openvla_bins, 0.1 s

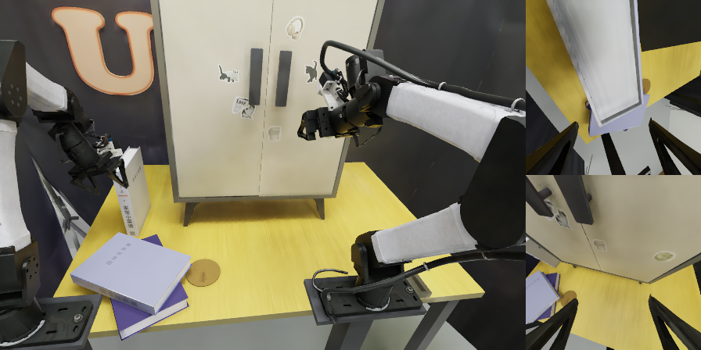R 135 -108 694, -36 10 93, 92 -14 37, 91. L -419 33 774, 34 77 54, 93 -21 -29, 92. Camera 683, 7 -85 -52

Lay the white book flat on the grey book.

128 128 128 128 128 128 255 131 110 135 134 115 136 255
